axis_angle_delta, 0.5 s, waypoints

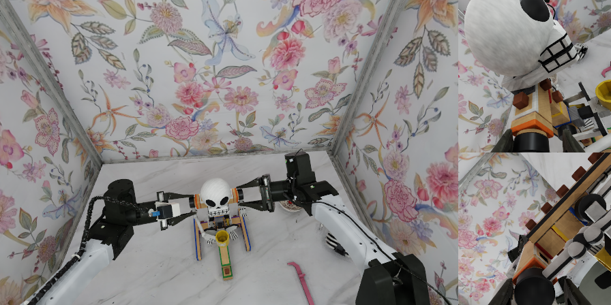R 335 -75 273, 11 96 -27, -73 -11 -68, 46. L 312 73 278, 23 -96 -16, -80 -9 -59, 46. Camera -60 -28 866, 70 -3 -72, -6 -100 -2

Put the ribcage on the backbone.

right position: -0.7 -6.9 0.2; rotation: -0.72 -0.49 -0.49 9.0; gripper: 3.8
left position: -0.4 4.3 0.4; rotation: 0.23 0.25 0.94 1.1; gripper: 4.7
